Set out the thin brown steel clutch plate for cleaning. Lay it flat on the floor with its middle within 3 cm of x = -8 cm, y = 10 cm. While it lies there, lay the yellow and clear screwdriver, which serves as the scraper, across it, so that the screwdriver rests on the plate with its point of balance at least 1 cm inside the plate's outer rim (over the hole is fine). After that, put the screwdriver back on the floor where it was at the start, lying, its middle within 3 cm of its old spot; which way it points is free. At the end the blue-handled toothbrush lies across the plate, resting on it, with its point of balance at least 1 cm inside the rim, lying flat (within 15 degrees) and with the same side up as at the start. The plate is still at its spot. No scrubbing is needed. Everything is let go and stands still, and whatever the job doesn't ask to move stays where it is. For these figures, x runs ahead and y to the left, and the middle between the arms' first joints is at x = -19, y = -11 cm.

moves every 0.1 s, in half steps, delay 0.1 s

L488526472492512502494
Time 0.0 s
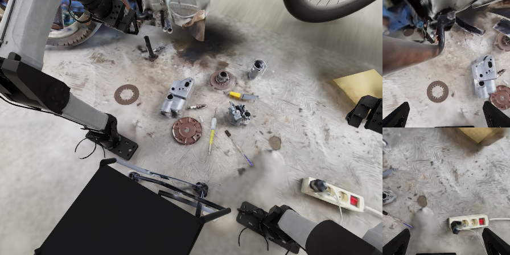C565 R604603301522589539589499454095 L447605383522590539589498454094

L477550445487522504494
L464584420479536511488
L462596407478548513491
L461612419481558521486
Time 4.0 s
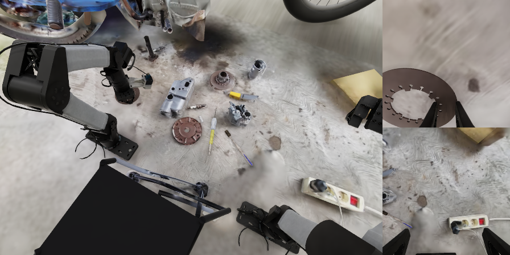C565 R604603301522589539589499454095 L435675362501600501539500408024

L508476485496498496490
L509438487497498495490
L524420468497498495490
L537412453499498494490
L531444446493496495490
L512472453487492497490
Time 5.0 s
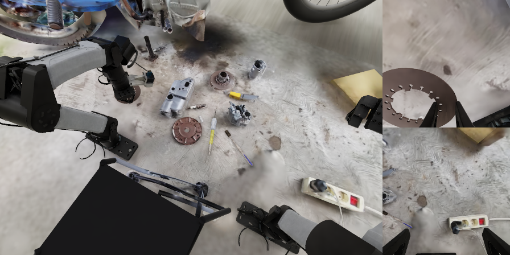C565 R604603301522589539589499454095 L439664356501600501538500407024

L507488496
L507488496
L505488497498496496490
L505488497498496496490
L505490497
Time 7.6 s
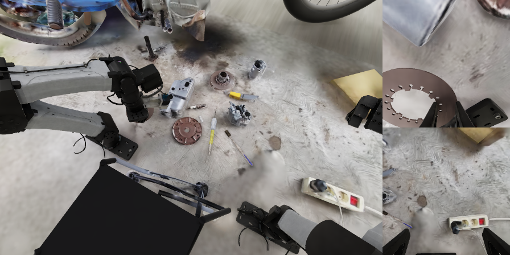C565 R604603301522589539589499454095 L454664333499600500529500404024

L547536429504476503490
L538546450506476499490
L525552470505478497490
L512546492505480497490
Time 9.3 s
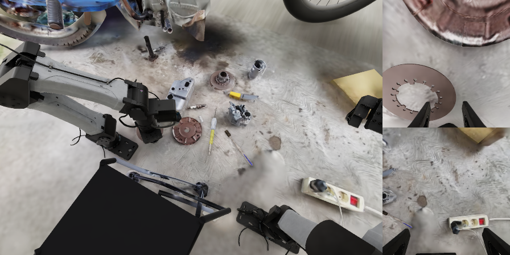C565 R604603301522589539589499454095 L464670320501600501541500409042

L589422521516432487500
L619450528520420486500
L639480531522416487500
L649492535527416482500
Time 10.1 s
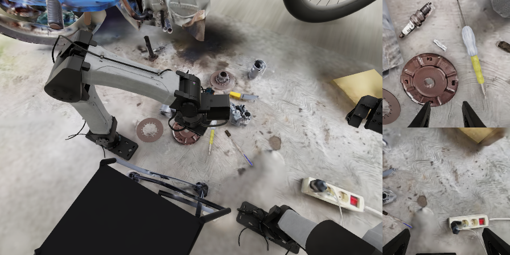C565 R604603301522589539589499454095 L506657324509598520589502454042

L582528544526442494500
L555544548521456494500
L515534539517472498500
L508516530514484497500
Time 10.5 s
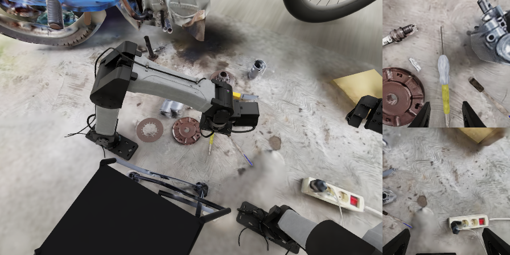C565 R604603301522589539589499454095 L521662327505595530598501480042

L506502526513490498500
L505500524513494498500
L503500523511496499500
L500504522510496502500
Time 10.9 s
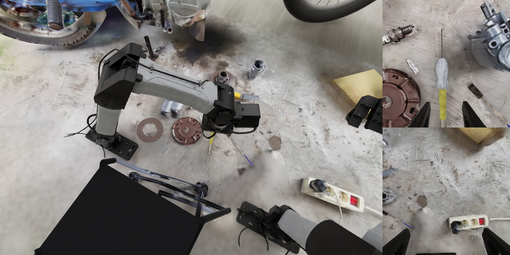C565 R604603301522589539589499454095 L522662328506595531598500482042

L499504521510496502500
L497504521510496502500
L497504521510496502500
L497506521510496502500
L497504521510498502500
L497506521510498502500
L497504521511498504500
L496506522511498504500
L496506522511498504500
L486528521511498508500
L475550521513500512500
L476566528511500513500
L479574530510500511500
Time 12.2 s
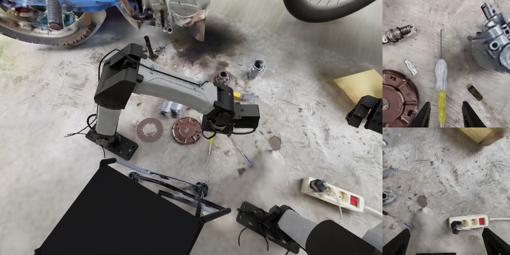C565 R604603301522589539589499454095 L522665328505595532598500483042

L490558530510500506500
L495544525509502504500
L495534521509502504500
L492534520509502504500
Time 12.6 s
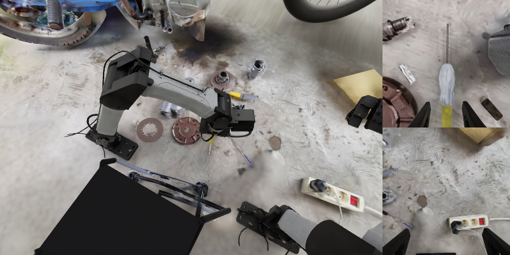C565 R604603301522589539589499454095 L521672330504595532599501483042

L487536520510502506500
L486536521510502506500
L486530521511502508460
L486524521509502509460
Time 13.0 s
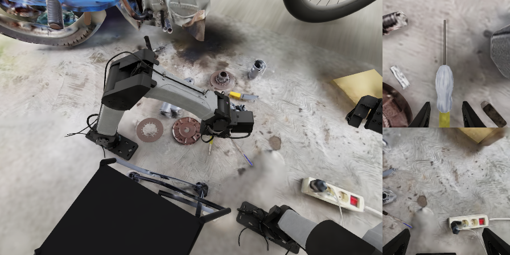C565 R604603301522589539589499454095 L521674330505594533599501483031

L485522519508502507481
L487522518508502507490
L487522518508502507490
L486522516508502507490
L487488518508502507490
L489454519509502504490
L487424518508502503490
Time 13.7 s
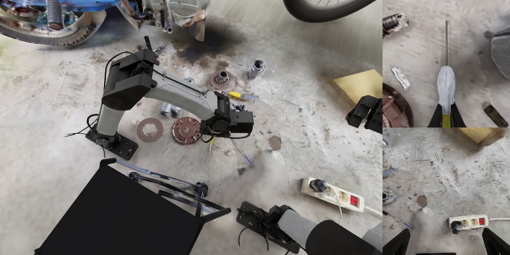C565 R604603301522589539589499454095 L521674330504594533599502483011

L484396517508500503490
L452392511509500504490
L422402505508500507490
L396432503510500511490
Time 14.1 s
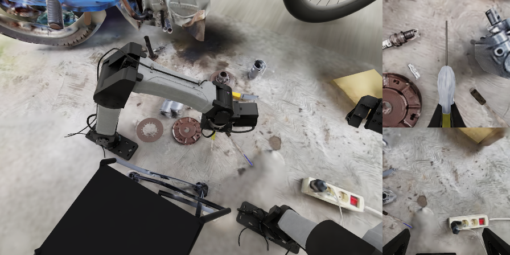C565 R604603301522589539589499454095 L520659330507594533599499483011

L387458503510500511490
L415482505510500511490
L450492507509500509490
L477496512510500506490
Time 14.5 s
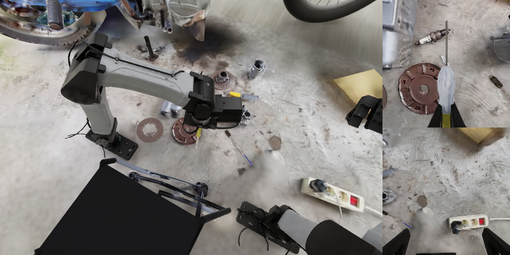C565 R604603301522589539589499454095 L508654329504594533598502483011

L484500513510500506490
L484500513509500504490
L484500513509500504490
L484500513509500504490
L484500513509500504490
L484500513510500506490
L486498512509500504490
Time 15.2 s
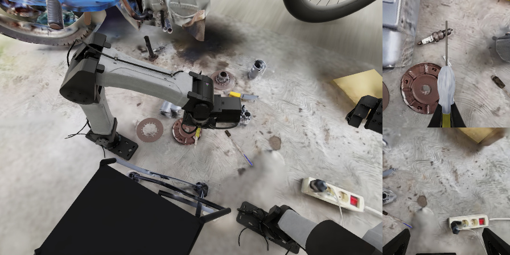C565 R604603301522589539589499454095 L507654329503594534598503483011

L490496507506500504490
L492496506
L491496504
L494496505
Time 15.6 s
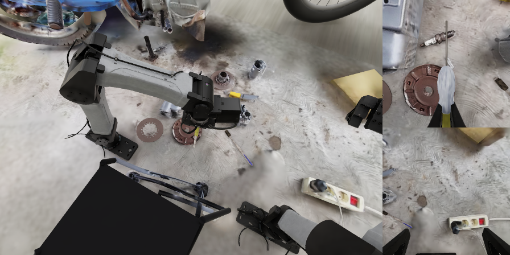C565 R604603301522589539589499454095 L506654330502594535598504483011

L494496505
L494496505
L494496505
L494496505
L495498503
L496498502
hold
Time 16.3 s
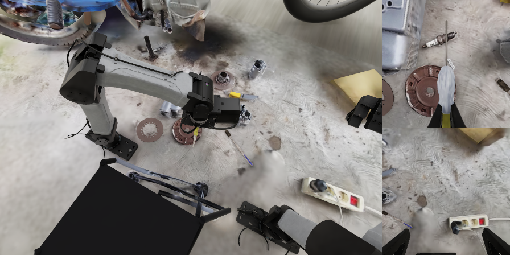C565 R604603301522589539589499454095 L506654330501593536598505483011

hold
L476500487494496492490
L455502473487494487490
L400500474487490488490
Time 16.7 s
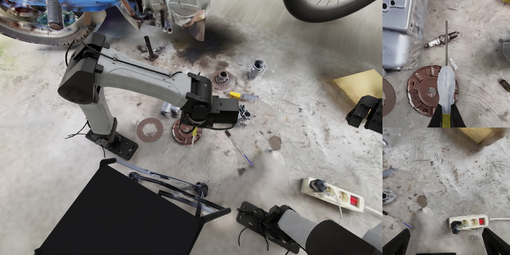C565 R604603301522589539589499454095 L503654330501593536598505484011

L368496477489486492490
L346504488491480496490
L342512497493478499490
L362534506493476499490
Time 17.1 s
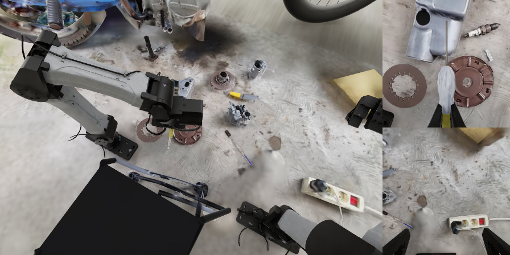C565 R604603301522589539589499454095 L477654328504594535600500491011

L385550511492476497490
L424568509493484499490
L455578505493492499490
L487578497494498501490
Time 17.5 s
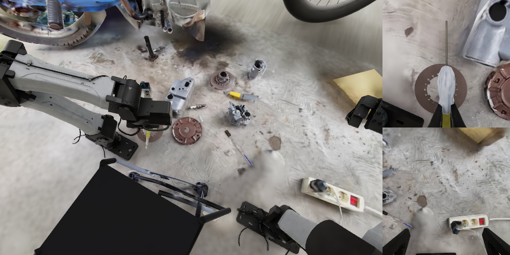C565 R604603301522589539589499454095 L460661331500594535600501499011

L504574494494498501490
L514554493494498496490
L519538493493500495490
L519524493494500492490
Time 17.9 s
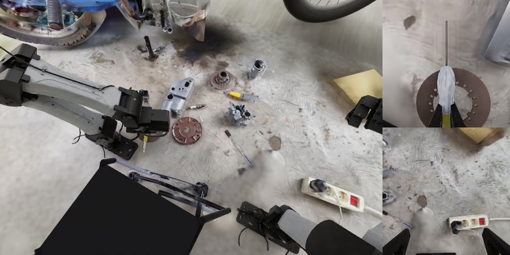C565 R604603301522589539589499454095 L457671331496594535600504499011

L517518494494500496490
L510516493493498499518
L507512492494500501518
L505510493493500499515
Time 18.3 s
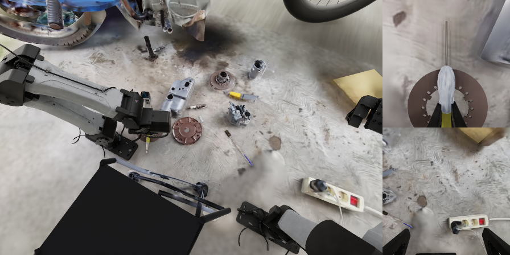C565 R604603301522589539589499454095 L459673331499594535600502499020

L504510494494500501500
L504510494494500501500
L501510493494498501500
L504488487493498499505
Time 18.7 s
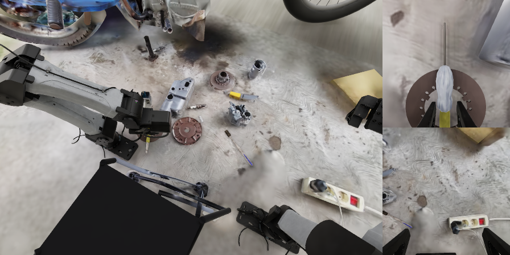C565 R604603301522589539589499454095 L459673331499594535600501499028

L508468480493498495505
L508448476493498495515
L507436474492498497513
L499456480492498502507
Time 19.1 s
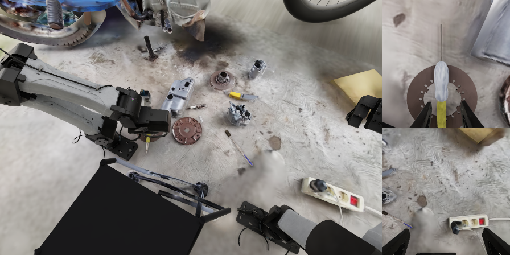C565 R604603301522589539589499454095 L461668329503594535600497499041

L491480487492498506500
L488498490493498508500
L495500489494498505500
L499500489493498504500
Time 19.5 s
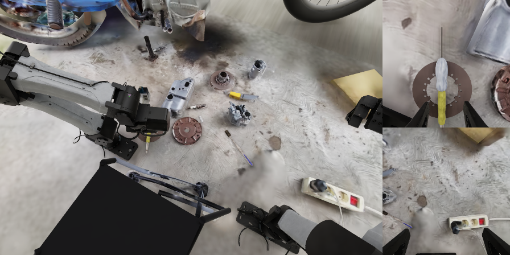C565 R604603301522589539589499454095 L460664329502594534600498500045

L501500488494500501500
L504500489494500501500
L504500489494500501500
L504500489494500501500
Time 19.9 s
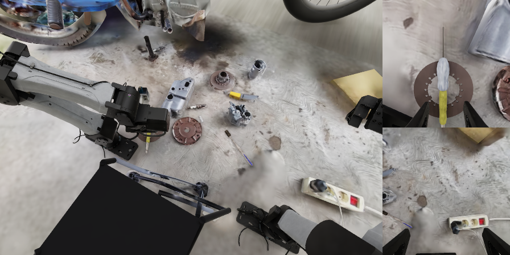C565 R604603301522589539589499454095 L460664329502594534600498500045

L504500489494500501500
L502500490494500501500
L502500490494500501500
L503500492494500501500
L503500492494500501500
L496522497492502506500
L492542502493504513500
L492552506492504511500
L498552505493504508500
L509540500493504499500
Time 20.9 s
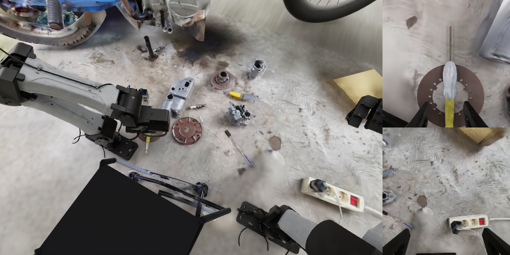C565 R604603301522589539589499454095 L457670330496594534600504501045

L515532495494504496500
L513528494492504497500
L510524493493504499500
L507522492493502499500
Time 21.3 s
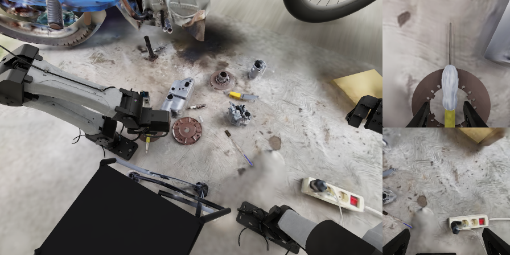C565 R604603301522589539589499454095 L458673331497594534600503499045

L505520493494502501500
L505518493494502501460
L505516493494502501460
L509514491493502499476
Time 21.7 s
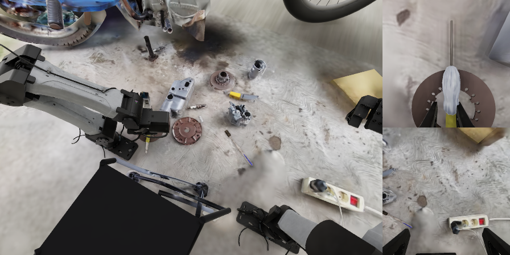C565 R604603301522589539589499454095 L458674331497594534600503499011

L507512492493500499490
L507512492493500499490
L507512492493500499490
L512486492494500496490
L516460492493500495490
L520430490493500495490
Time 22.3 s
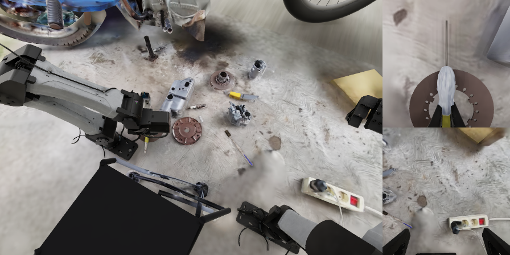C565 R604603301522589539589499454095 L458673331498594534600503499011

L520412490494500496490
L528416484494500505490
L535426480494500514490
L554450478494500514490
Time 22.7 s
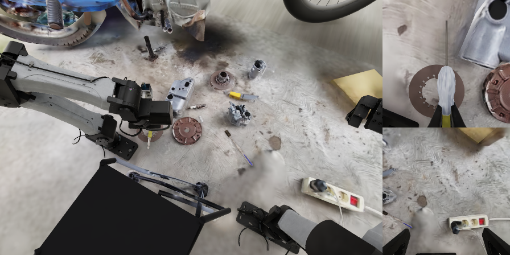C565 R604603301522589539589499454095 L464660330503594534600497499011

L569468477494500510490
L546488481494498505490
L524494486494498501490
L506500490494498501490
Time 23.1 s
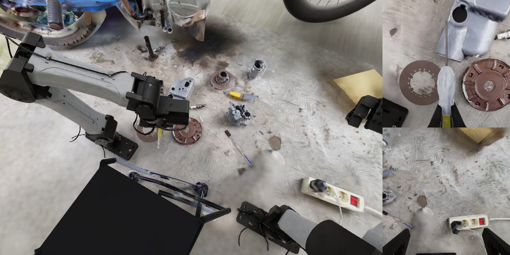C565 R604603301522589539589499454095 L473654329499594534600502498011

L504500489494498501490
L504500489494500501490
L504500489494500501490
L504500491494500501490
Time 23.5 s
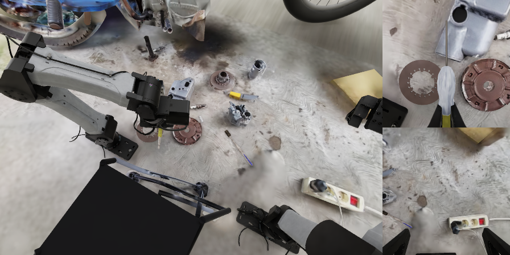C565 R604603301522589539589499454095 L473654329499594534600502499011

L504500491494500501490
L504500491494500501490
L504500491494500501490
L504500491494500501490
L504500491494500501490
L505500493
L503502496
hold
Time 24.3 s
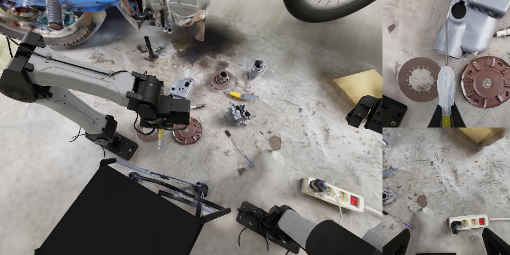C565 R604603301522589539589499454095 L473654327499595532600502499011

hold
hold
L540496504506506499490
L578490512513510498490
L628492514513512496490
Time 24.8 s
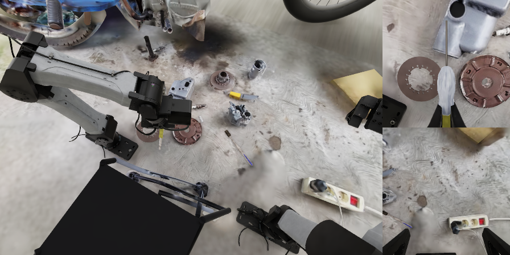C565 R604603301522589539589499454095 L477654327498595532600503498011

L657494518513514494490
L671504520508518494490
L674510525506520495490
L652528531504518496490
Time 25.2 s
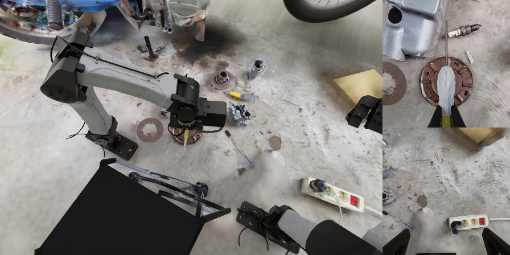C565 R604603301522589539589499454095 L500654328500594534600503492011

L634542531503518496490
L586562524503514501490
L552574519504510503490
L524574513503508501490
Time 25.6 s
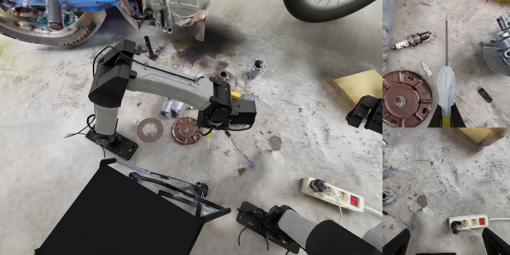C565 R604603301522589539589499454095 L519663331501594534599504485011

L514572511
L507562510
L507552510
L508538512
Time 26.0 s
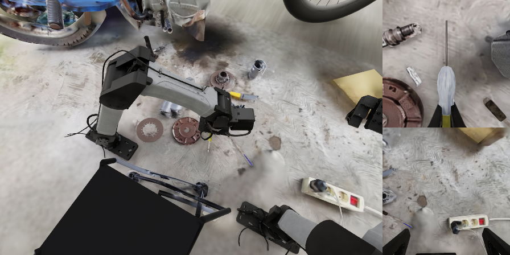C565 R604603301522589539589499454095 L520671331502594534598505483011

L505532511
L504526512502500499518
L501522511503500501518
L498518510503500501515
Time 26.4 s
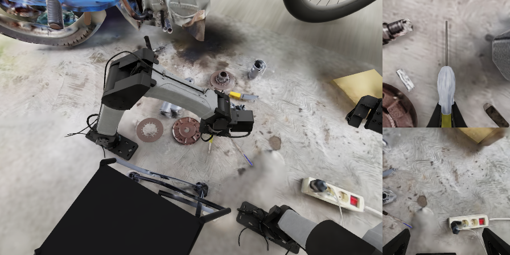C565 R604603301522589539589499454095 L521674331503594534598503483027

L498516510
L496516511
L496516511
L496478511502500499500
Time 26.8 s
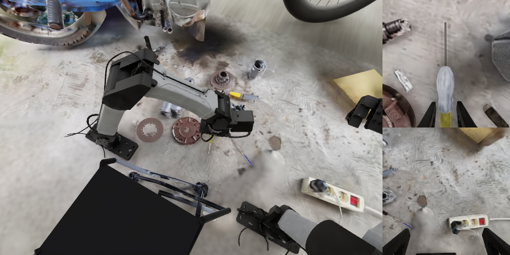C565 R604603301522589539589499454095 L521674331504594534598502483028

L496438511503500496500
L465406511502504499506
L439378513500508500506
R471516505500488500495 L398378520500510500508
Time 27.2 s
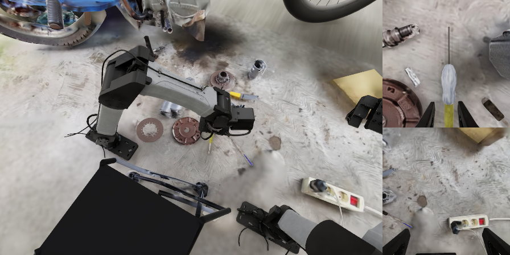C565 R604603301522589539589499454095 L519667331504594534598503482032

R442530513502474499495 L366398527497512504505
R408552517499462498490 L342434532498512510509
R393558518500456496493 L341452535498514510506
R388562522500454496489 L345462539499516507509
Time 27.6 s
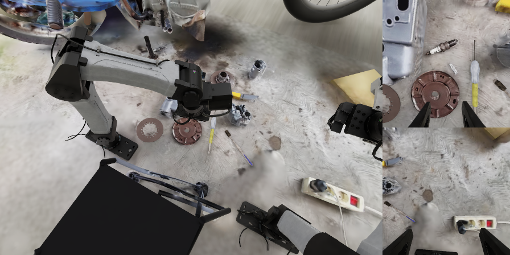C565 R591612303513591539595500470084 L497648336507594533598500478044

R392566525500456496493 L348466545498518505506
R394570530501458497489 L351466550500520504509
R394572530501460497493 L352470552498522505506
R397584531499458498489 L361476549498522505507
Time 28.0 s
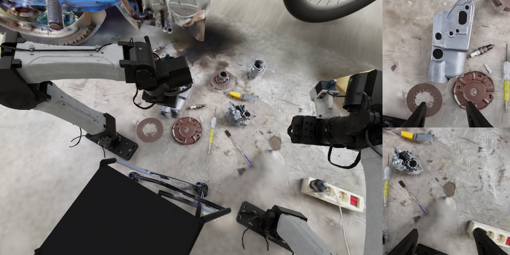C565 R573623305502593538600500496072 L476642343509594533597499476053

R398592533499456498493 L370480545497524508500
R404604528498452501488 L393478540499528507505
R407610524498448505492 L410474539502530504500
R427614519500446504488 L420476538501532502500
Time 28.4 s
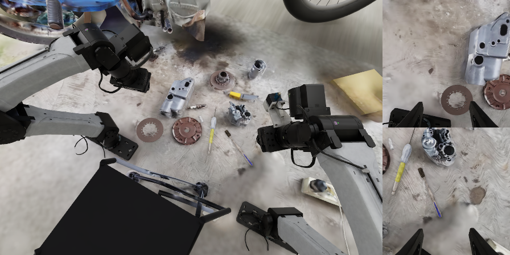C565 R556640306492595531597501523058 L453636353508594532597500476060

R437612516503444505492 L428474540502532499500
R458592514506450504492 L438476542502532499505
R470574517509458504500 L445482546501534497505
R482538518511470504500 L474488533501532497500
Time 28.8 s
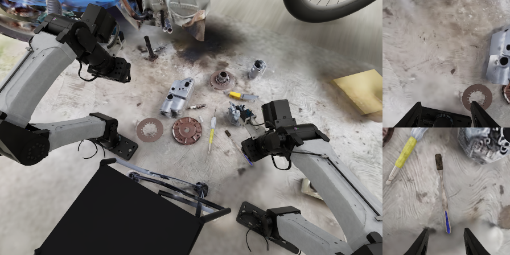C565 R548660305484596523588503548045 L436632359507595530596501474066

R486514516509482504500 L497494521503528496500
R488500513507488505500 L517494512506526495500
R492500506504492504500 L513490509509516496500
R492502502502494504500 L512490510509510496500
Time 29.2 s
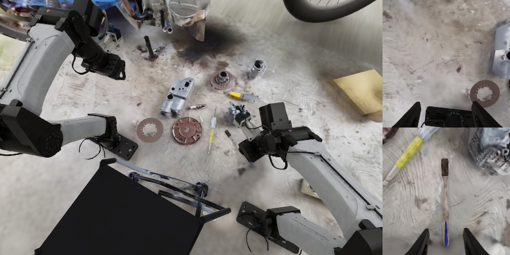C565 R547662307482595525584502554045 L434633361509596525594500465066

R495504498 L510490511509508496500
R494504496 L509490513509506496500
R496504496 L509490513511504495500
R496504496 L509490513511504495500
